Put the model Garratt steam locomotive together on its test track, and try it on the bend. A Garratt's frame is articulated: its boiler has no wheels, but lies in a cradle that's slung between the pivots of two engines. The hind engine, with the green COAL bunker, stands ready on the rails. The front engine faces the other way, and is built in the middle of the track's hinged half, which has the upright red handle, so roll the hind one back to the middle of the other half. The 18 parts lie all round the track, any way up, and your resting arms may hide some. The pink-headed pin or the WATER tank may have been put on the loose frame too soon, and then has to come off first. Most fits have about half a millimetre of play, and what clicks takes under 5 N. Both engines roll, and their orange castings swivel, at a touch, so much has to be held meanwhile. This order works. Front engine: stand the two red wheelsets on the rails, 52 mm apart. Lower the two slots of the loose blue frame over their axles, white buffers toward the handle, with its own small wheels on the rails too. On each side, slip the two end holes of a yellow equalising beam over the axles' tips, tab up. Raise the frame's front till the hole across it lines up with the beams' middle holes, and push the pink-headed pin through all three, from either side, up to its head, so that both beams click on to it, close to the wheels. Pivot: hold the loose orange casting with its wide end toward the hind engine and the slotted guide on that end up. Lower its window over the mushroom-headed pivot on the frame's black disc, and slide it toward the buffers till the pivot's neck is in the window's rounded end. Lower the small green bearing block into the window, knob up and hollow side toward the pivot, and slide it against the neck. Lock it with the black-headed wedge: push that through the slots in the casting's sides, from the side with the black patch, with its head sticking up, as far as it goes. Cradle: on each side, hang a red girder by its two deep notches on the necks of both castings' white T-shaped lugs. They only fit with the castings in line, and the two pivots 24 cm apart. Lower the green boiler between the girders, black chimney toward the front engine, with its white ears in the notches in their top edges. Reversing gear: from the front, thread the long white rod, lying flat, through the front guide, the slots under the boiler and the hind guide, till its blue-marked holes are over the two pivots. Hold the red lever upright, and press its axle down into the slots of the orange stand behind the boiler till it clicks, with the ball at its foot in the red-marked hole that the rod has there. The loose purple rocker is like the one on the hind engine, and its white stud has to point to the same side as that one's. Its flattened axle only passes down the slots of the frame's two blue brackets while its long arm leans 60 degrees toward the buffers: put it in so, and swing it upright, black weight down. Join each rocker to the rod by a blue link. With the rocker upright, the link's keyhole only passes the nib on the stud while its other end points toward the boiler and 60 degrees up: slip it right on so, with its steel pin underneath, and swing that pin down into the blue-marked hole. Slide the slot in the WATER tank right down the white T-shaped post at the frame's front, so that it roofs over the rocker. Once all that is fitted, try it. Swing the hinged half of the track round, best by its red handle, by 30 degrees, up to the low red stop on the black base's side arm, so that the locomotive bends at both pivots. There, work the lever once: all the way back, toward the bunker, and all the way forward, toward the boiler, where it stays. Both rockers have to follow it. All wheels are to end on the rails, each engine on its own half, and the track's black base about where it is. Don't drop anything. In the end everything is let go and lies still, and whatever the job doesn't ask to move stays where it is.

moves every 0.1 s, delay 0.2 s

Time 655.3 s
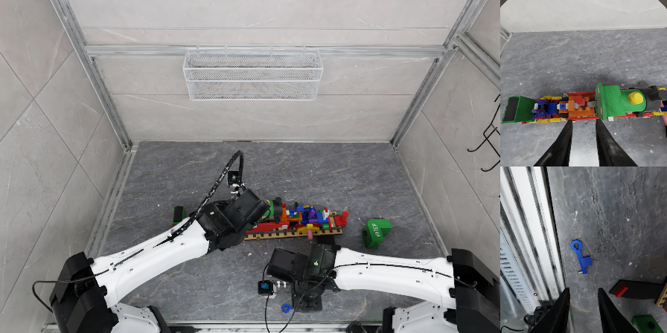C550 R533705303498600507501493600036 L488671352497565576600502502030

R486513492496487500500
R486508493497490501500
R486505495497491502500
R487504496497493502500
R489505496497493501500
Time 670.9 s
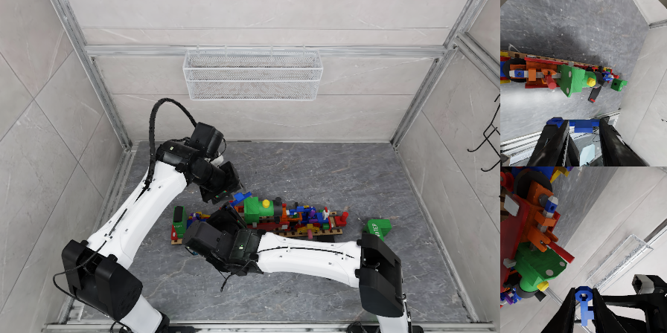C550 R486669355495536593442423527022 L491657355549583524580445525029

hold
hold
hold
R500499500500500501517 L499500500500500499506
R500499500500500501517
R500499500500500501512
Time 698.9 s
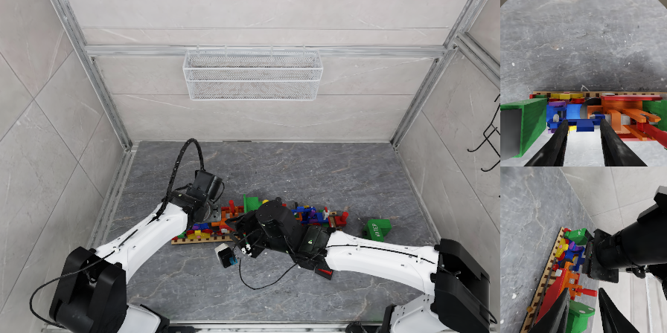C550 R484672338424547544478417551056 L466689360500584554599494510042

R543512506492508491518 L500486493
R547512503491509491509 L501483494
R550517500490509489500 L502477494503500498500
R551523499488509487500 L503473495504499498500
R554527499487510486500 L503471495504499498500
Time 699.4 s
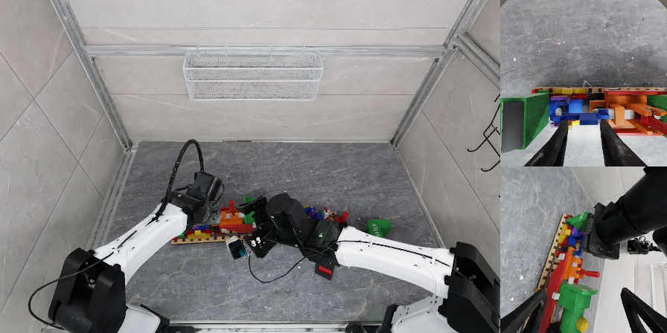C550 R495672343431555548477421557093 L466689358499586551599496509042

R542524497489507489500 L503473498504499498500
R542523495489507489500 L502475499504499498500
R545523495489507489500 L501477500504499499500
R552524497487509487500 L502476499505499499500
R541520495490506490500 L503477501505499498500
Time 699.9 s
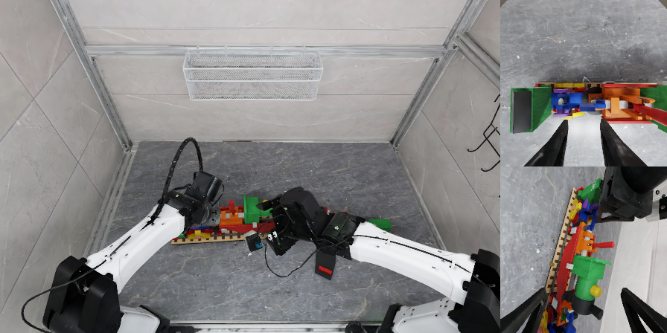C550 R510677346444567549475430567093 L466686355499587550599496509042

R541521492489505490500 L502477502505499498500
R543521492489505489500 L502478503505499498500
R550521494487507488500 L502478502505499498500
R539518492489504490500 L502479502505499498500
R538518490489504490500 L502479503505499498500
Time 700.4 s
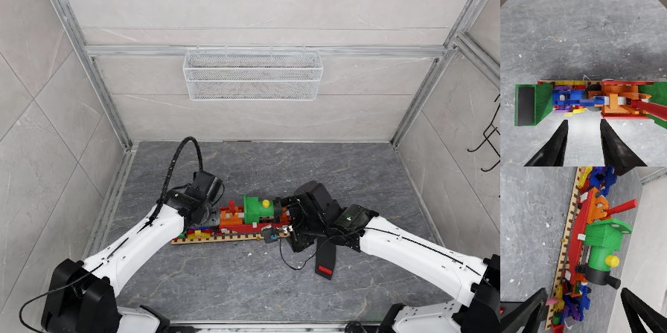C550 R526682349458577548477440577093 L466684354499587549599496509042

R539516491489504490500 L502480504506499498500
R547516494488506489500 L502480505506499498500
R536512492490504491500 L502481505506499498500
R535511492490503491500 L503481505505500498500
R537512493490503490500 L502484504505500498500
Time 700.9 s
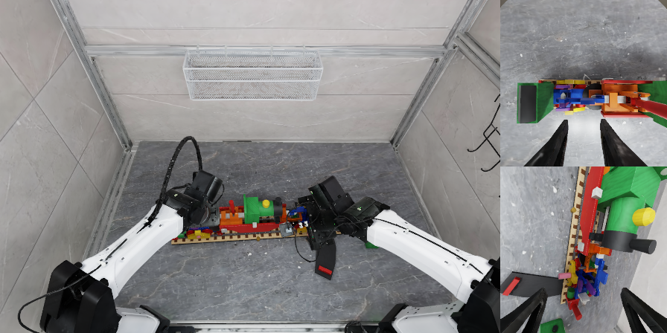C550 R542688351473586542480452585093 L466683354499587550599496510042

R535511494490503491500 L501490503503500499500
R540514495489505490500 L500497500
R541516494487505489500
R547518494486506487500
R536515492488504489500
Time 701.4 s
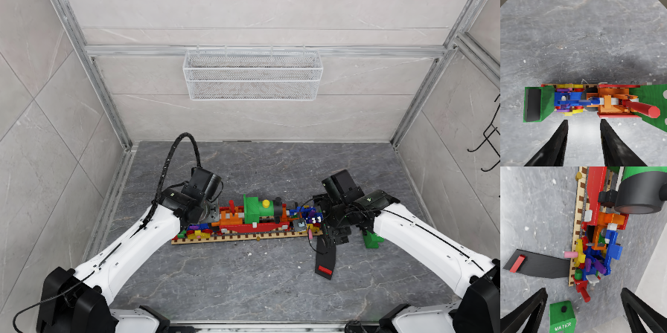C550 R554690353483591538483460590093 L466679355500584554599494510042

R536515490488503489500
R539515491487504489500
R547516493486506488500
R537513491488504490500
R536513489487503490500
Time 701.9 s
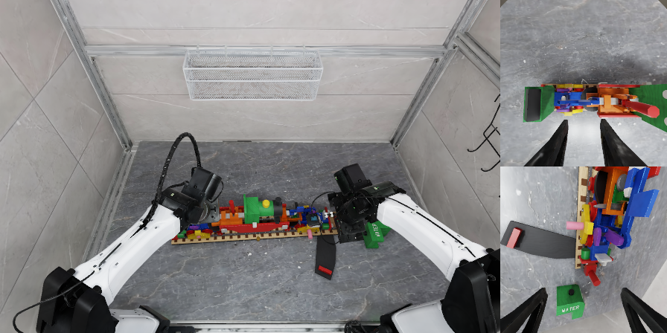C550 R569695356498595530489470595093 L466679355500584554599494510042

R538513489487504489500
R545515491485506488500
R536514488487504490500
R532512487487503491500
R529510486487502492500
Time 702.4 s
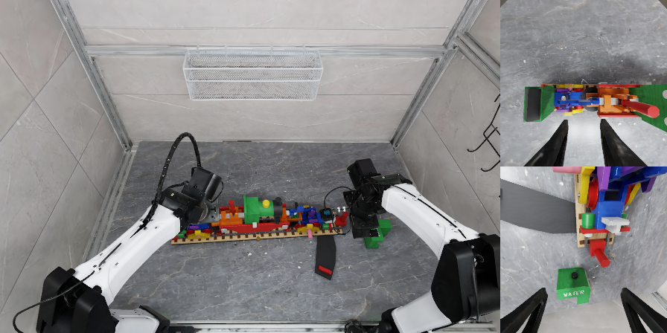C550 R584699358511597521496480598093 L466679355500584554599494510042

R529510487487503492500
R528510486487503492500
R523509485488501494500
R517507485489500495500
R515506484489500496500
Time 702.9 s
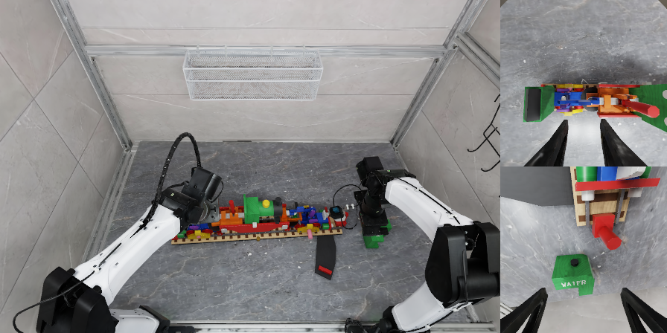C550 R593701359519597514500486599093 L466679355500584554599494510042

R513506484489500496500
R513507484489500496500
R513507484489500496500
R513507483489501497500
R511506483490500497500
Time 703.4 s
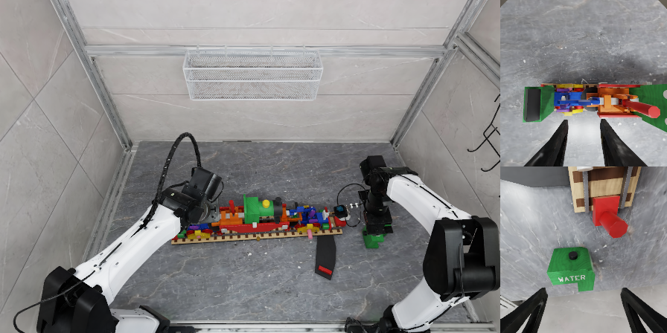C550 R597702360523597511502488599093 L466679355500584554599494510042

R508505483490500498500
R505504483491499498500
R503505483491499499500
R503505483491499499500
R503505483491499499500
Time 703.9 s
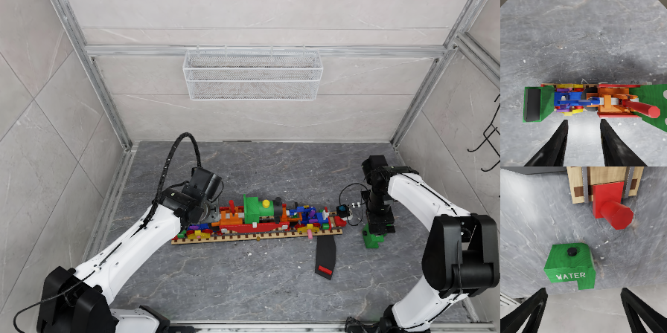C550 R599702360524596510503489599093 L466679355500584554599494510042

R503504484492499499500
R502503488494499499500
R501502492496499500500
R500502495
R500502497
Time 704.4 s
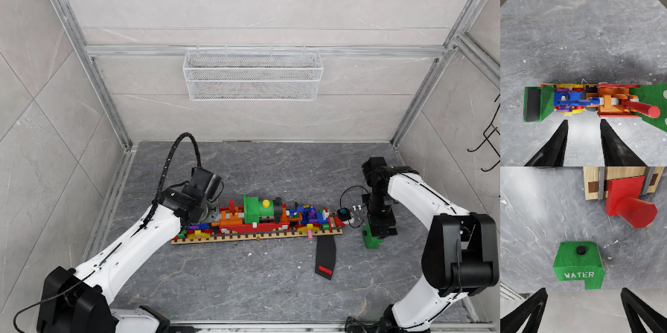C550 R600703356525597504502495600093 L466679355500584554599494510042

R500502498
hold
hold
R499502499
R499502499
R499502499
R499501499
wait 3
R501503502501500500500
R502505504501499499500
R504512505
R506516507
R506514507
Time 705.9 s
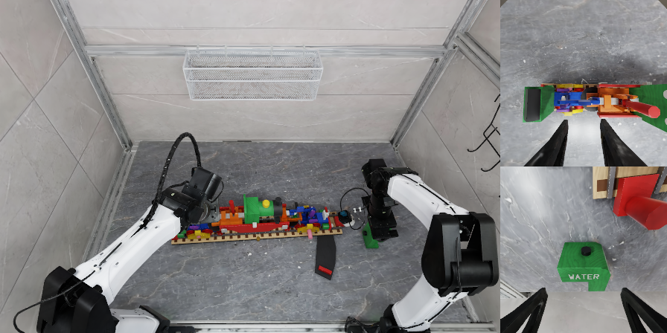C550 R601705355525597502501498600093 L466679355500584554599494510042

R506512507503500499500
R505510508504499499500
R504509507503499499500
R504509506
R504508506
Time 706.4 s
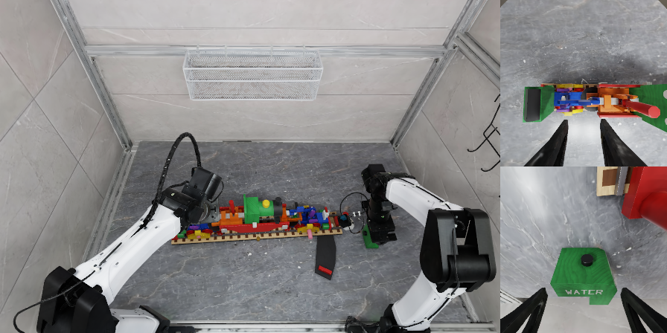C550 R602711355525597501501498600093 L466679355500584554599494510042

R505508505
R504505506
R504503504502501499500
R503502503
R503501502
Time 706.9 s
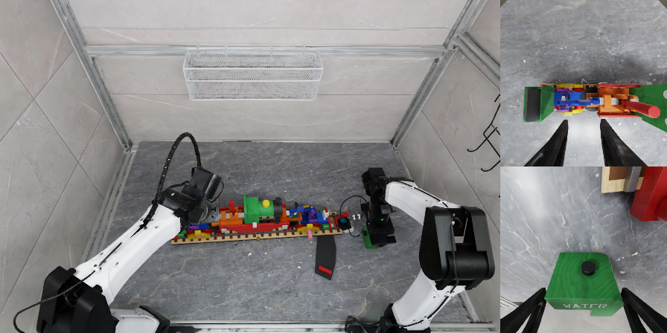C550 R603714355525597502501498600093 L466679355500584554599494510042

R502500503
R502499504
R502499505
R502499504
R502499503
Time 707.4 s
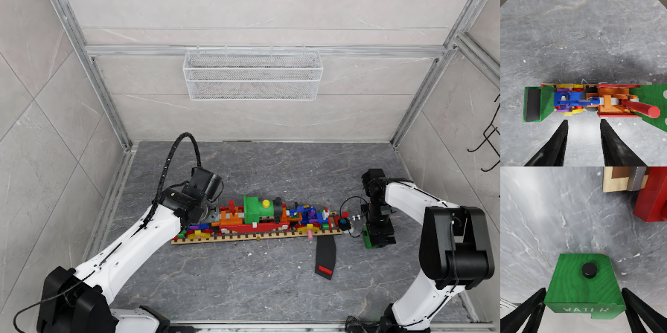C550 R603715355525597502501498600093 L466679355500584554599494510042

R502499502
hold
hold
R500499500499500500477
R499499500499500500477
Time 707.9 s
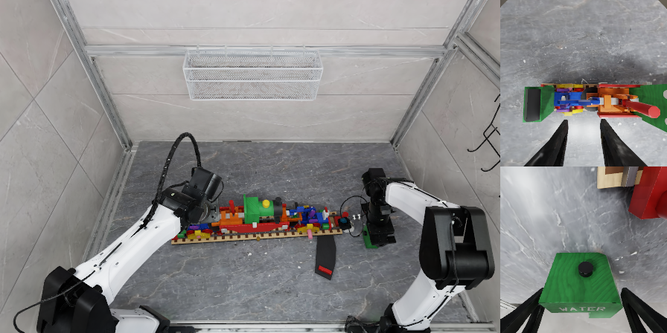C550 R604714355526596503501497600093 L466679355500584554599494510042

R499499500499500500487
R499499500499500500495
R499499501500500500495
R499499501500500500495
R499499501500500500505
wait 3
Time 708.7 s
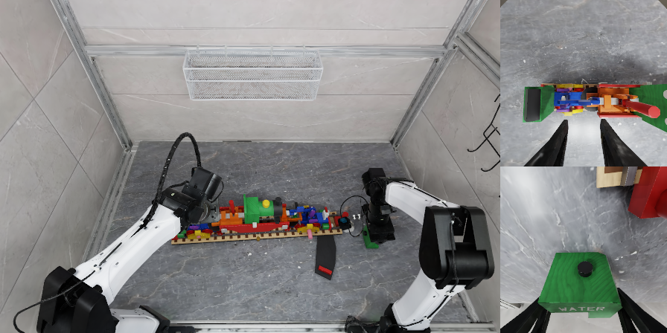C550 R604714355526596502502497600076 L466679355500584554599494510042

hold
R500497501501500500490
R500495501
R500489501
R500483501
R498475502503501502490
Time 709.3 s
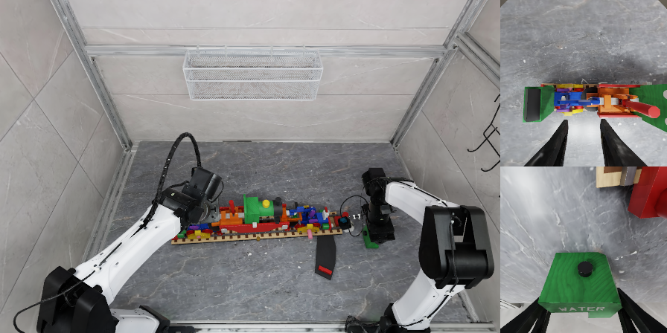C550 R604714355526596502502498600076 L466679355500584554599494510042

R496469501504503503490
R492466501508505506490
R487464501511507509490
R482465502514510513490
R478466503516513516490
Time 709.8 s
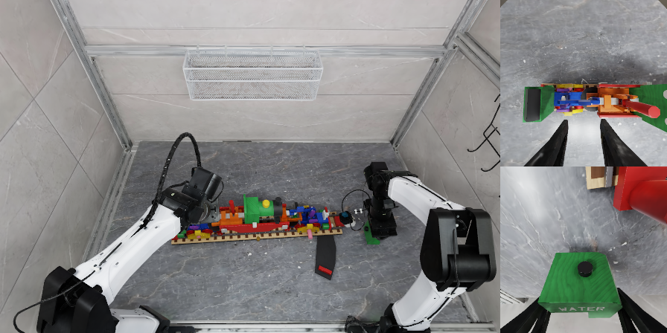C550 R602706356524597504506494600076 L466679355500584554599494510042

R475469505517514518490
R473470506518515519490
R473472507519515520490
R472475507519515520490
R471478507519515520490
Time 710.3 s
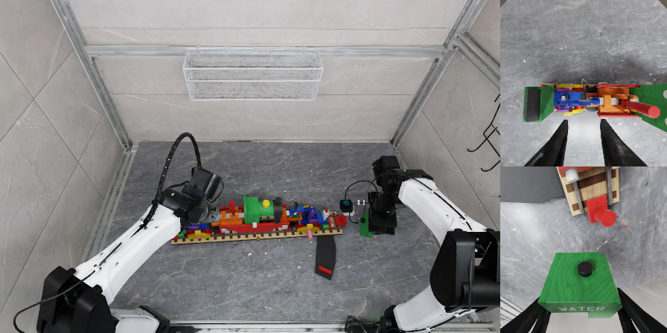C550 R595696357509598518524481595076 L466679355500584554599494510042

R471480508520515520490
R471480510521515521490
R470478512522514521490
R470477514523514521490
R470476516523514521490
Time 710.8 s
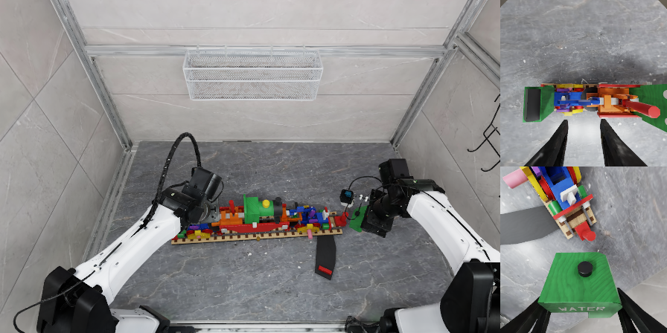C550 R588691357497594534547472584076 L466679355500584554599494510042

R472477516523514520490
R474476518522513519490
R474475518523513520490
R474474519524513520490
R473473519526514521490
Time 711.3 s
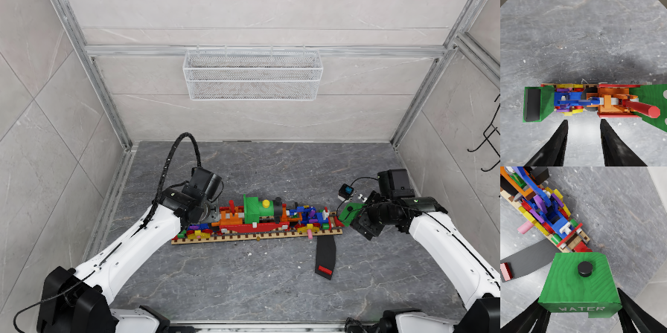C550 R580687358489586550566469568076 L466679355500584554599494510042

R473471520527515521490
R475469522528516521490
R477466523529517521490
R479465523529518521490
R479464523530519522490
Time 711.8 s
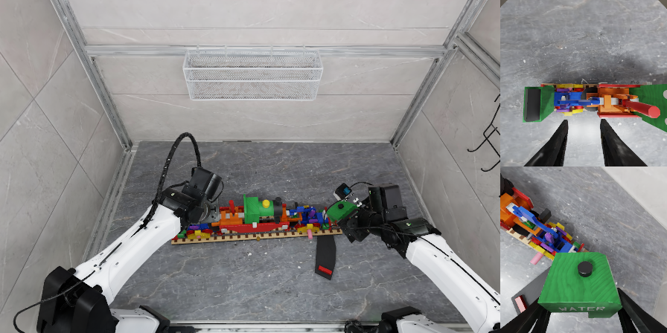C550 R571686359484574566582472550076 L466679355500584554599494510042

R480463523531519522490
R481462522531520523490
R482461522532520524490
R483459522533521525490
R485463521531520524490
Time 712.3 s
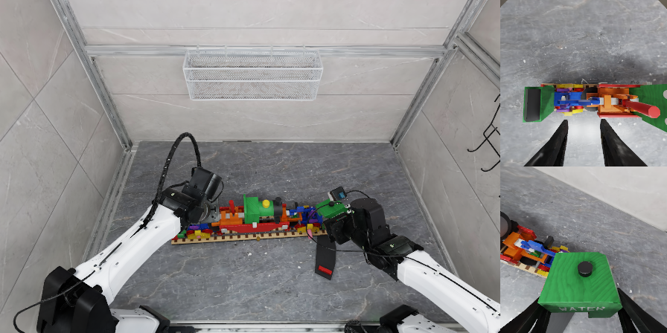C550 R562686361487558581593479530076 L466679355500584554599494510042

R488466519529519523490
R491471516527516522490
R494474514525514520490
R496474512523511518490
R498474510520508516490
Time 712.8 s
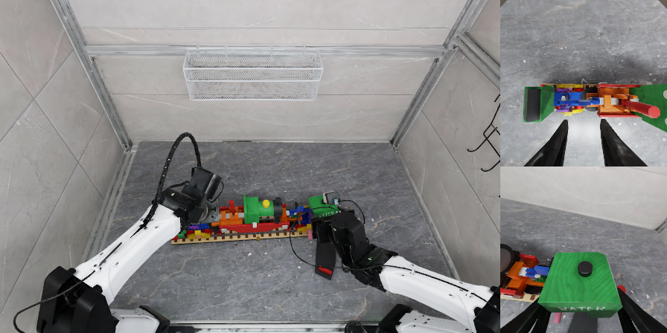C550 R557688364496542591599488510076 L466679355500584554599494510042

R499476508517505514490
R499478506515504512490
R498481505513503510490
R498483504512502509490
R499484503511501509490
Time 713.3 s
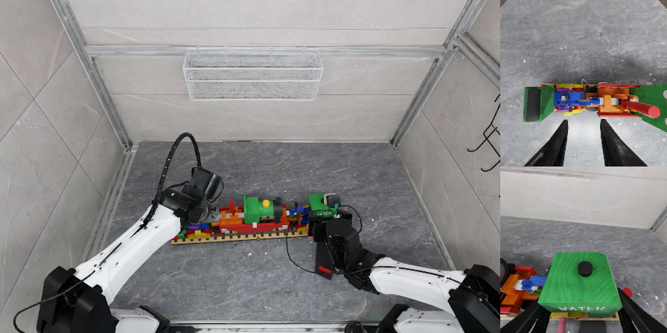C550 R557688366499534594600493503076 L466679355500584554599494510042

R499486502510501508490
R499486502509500508490
R499486502508500507490
R499486501508500507490
R499486500508500506490
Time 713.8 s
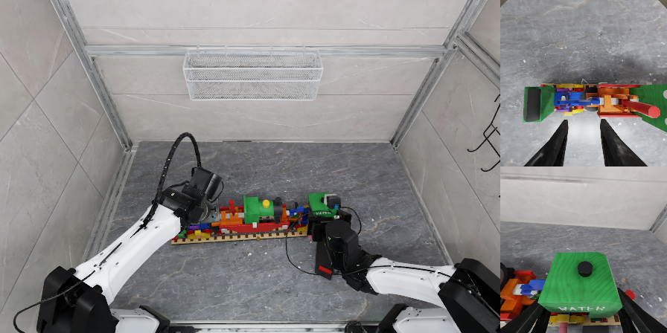C550 R557688366499531595600495502076 L466679355500584554599494510042

R499486500508500506490
R499486500507500506490
R499486501507500506490
R499486502506500505490
R498486502506500505490
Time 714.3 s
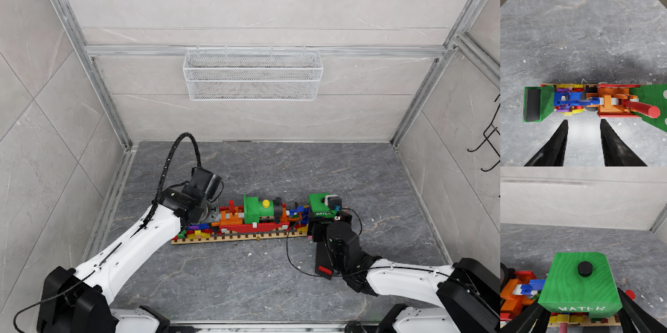C550 R557688366499530595600497502076 L466679355500584554599494510042

R498487503505500504490
R498488502504500503490
R499491502503500502490
R499493501
R499495501
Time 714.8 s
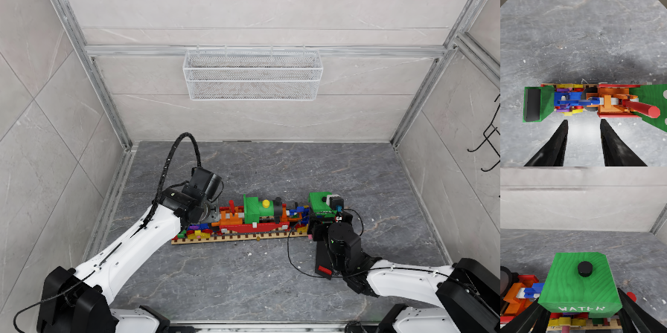C550 R557686366498526596600500502076 L466679355500584554599494510042

R499497501
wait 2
R499502501
R499505502
R499506503
R500508502
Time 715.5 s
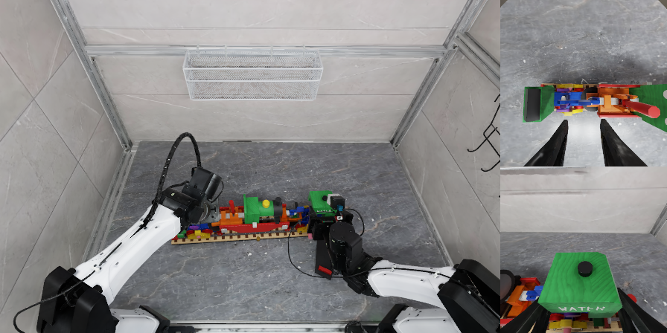C550 R557685367498525597600501502076 L466679355500584554599494510042

R500507501
R500506500
R500507500
R500507500
R500507499
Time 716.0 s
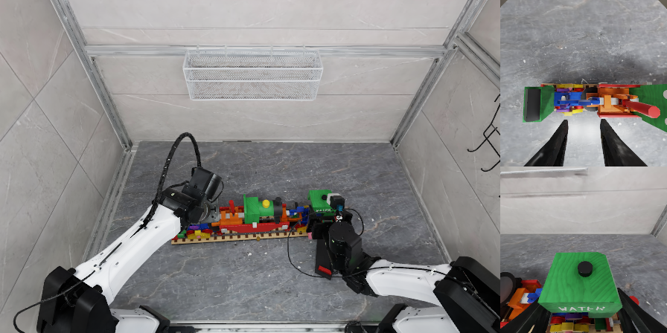C550 R556685367498524597600502502076 L466679355500584554599494510042

R500505499
R500504499
R500503499
R500503499
hold
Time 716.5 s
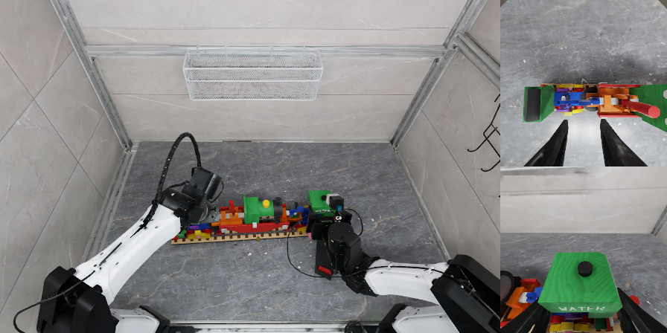C550 R556686367498525597600501502076 L466679355500584554599494510042

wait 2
R499502500
R499504500500500501490
R499506500
R499507501
R499505501
R499504502
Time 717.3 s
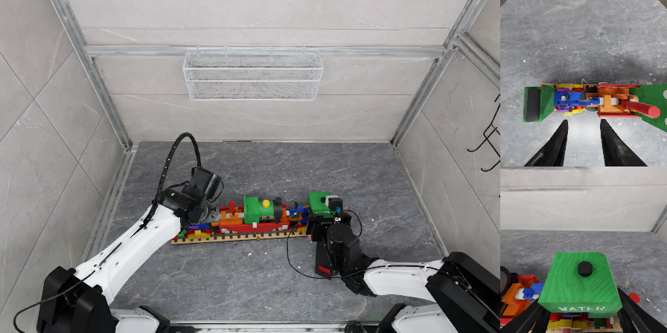C550 R557689367498526596600500502076 L466679355500584554599494510042

R499504501
R499504501
R499504501
R499504501
R499504501501500501490
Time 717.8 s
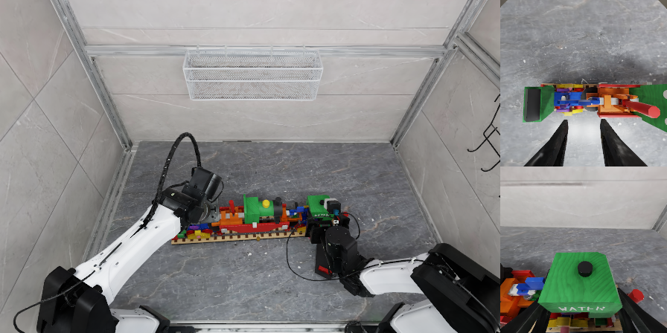C550 R556693367498526596600500502076 L466679355500584554599494510042

R499504500
R499505500500500501490
R500503500
hold
R500502500
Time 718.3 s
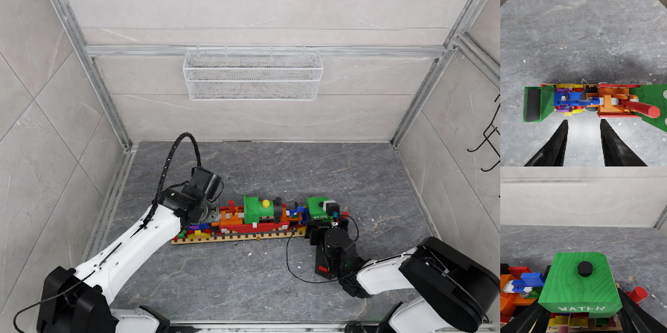C550 R556695367498526597600500502076 L466679355500584554599494510042

R499502500
R499502500
R500502500
hold
R500502500
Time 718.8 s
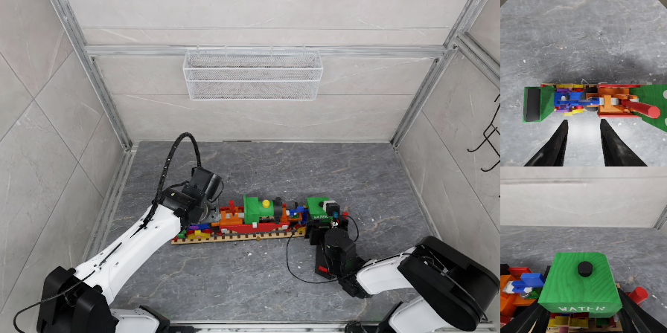C550 R556695367498526597600500502076 L466679355500584554599494510042

R499502499
R499502499
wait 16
R501501500500501499519
R501501500500501499519
R501501500500501499514
R501497501
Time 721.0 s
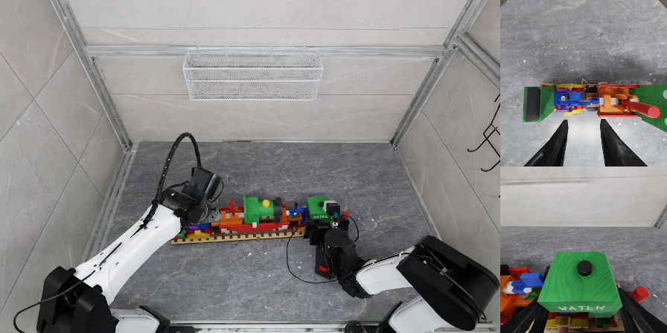C550 R556696367498527596600501501093 L466679355500584554599494510042

R501496501
R501497501
R501497501
R501497501
R501497500
R501497500
R500497501
R500497500
R499497500
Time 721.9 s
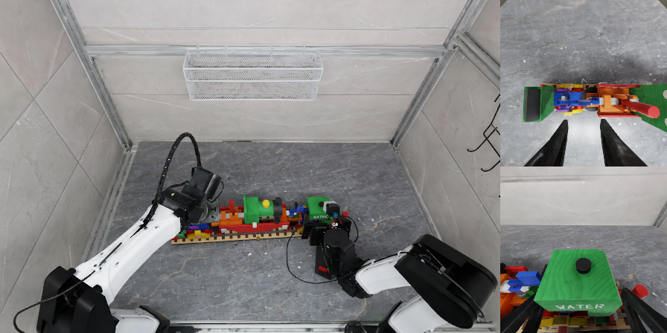C550 R557696367499527596600500501093 L466679355500584554599494510042

R499497500
R499497501
R500498501
hold
hold
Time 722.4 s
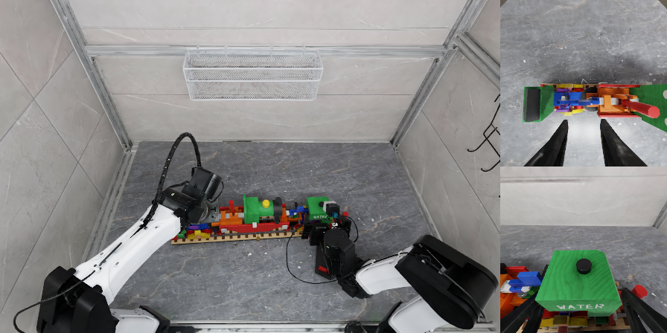C550 R557696367499526596600500501093 L466679355500584554599494510042

R499498497
R499498494
R499497488
R501500484
R504503481
R506506481496501499500
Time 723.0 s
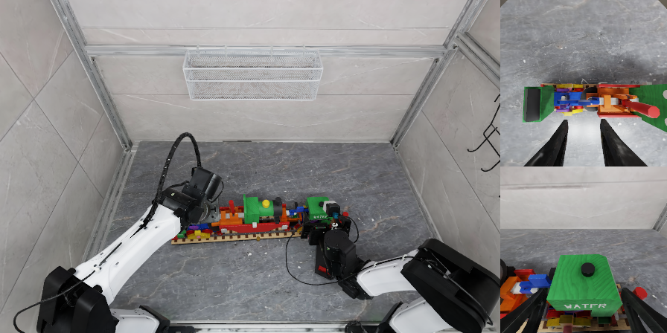C550 R555692365498523597600502502093 L466679355500584554599494510042

R506508483496501499500
R506510486496501498500
R505512488496501498500
R505512488496501498500
R505509489496501499500
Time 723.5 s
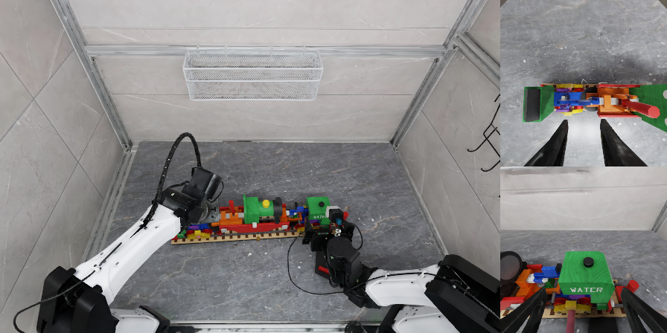C550 R555690360497523597600501503093 L466679355500584554599494510042

R505508489497501499500
R505509490497502499500
R505512492496502498500
R505512494496502498500
R505510496497501499500
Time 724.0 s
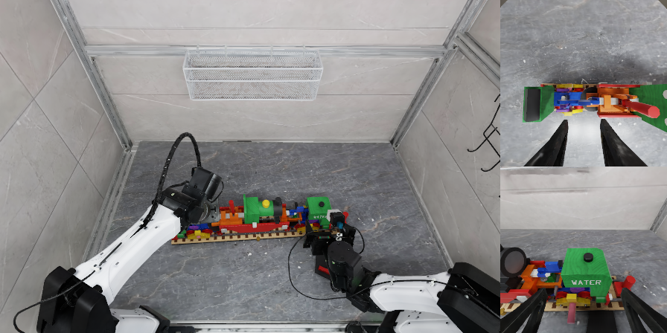C550 R555690357497524597600501503093 L466679355500584554599494510042

R504509496
R504509497
R503509497
R503508497
R501506498
